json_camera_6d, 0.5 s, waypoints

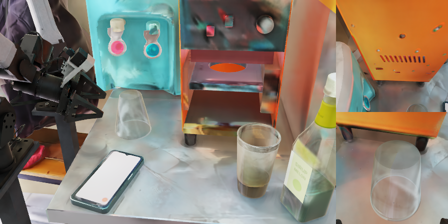R -165 -22 870, 92 29 25, 7 51 -86, 92. L -137 -365 780, 86 49 14, -16 52 -84, 92. Camera 499, -2 -86 -51
{"right": {"position": [-0.165, -0.022, 0.870], "rotation": [0.376, -0.811, -0.447, 0.069, 0.506, -0.860], "gripper": 0.092}, "left": {"position": [-0.137, -0.365, 0.780], "rotation": [0.482, -0.704, -0.521, -0.157, 0.516, -0.842], "gripper": 0.092}}

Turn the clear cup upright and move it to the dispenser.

{"right": {"position": [-0.160, -0.022, 0.867], "rotation": [0.338, -0.824, -0.454, 0.046, 0.496, -0.867], "gripper": 0.092}, "left": {"position": [-0.137, -0.365, 0.780], "rotation": [0.482, -0.704, -0.521, -0.157, 0.516, -0.842], "gripper": 0.092}}
